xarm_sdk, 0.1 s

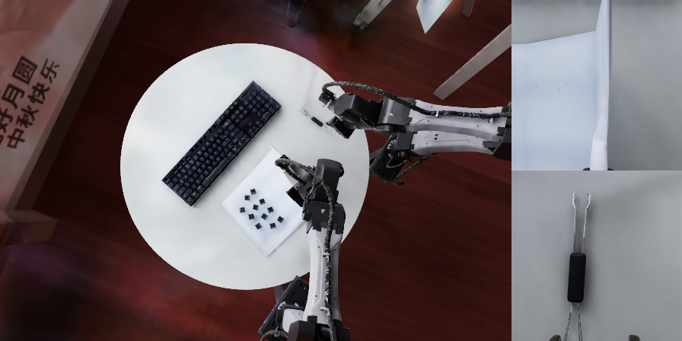R 234 -254 70, 43 0 -90, 0 -100 0, 38. L 227 -35 126, 44 -24 -86, -20 -97 17, 8. Camera 272 103 1031, 6 -9 -99, -81 -58 0
right.set_servo_cartesian([233.5, -253.5, 69.9, 179.9, -25.7, 0.0])
right.set_gripper_position(346)
left.set_servo_cartesian([226.6, -35.1, 126.2, 169.0, -28.3, -6.3])
left.set_gripper_position(75)

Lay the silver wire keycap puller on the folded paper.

right.set_servo_cartesian([238.1, -231.5, 50.0, 179.6, -26.8, -2.5])
left.set_servo_cartesian([235.6, -6.9, 151.5, 163.3, -30.9, -1.2])
left.set_gripper_position(0)
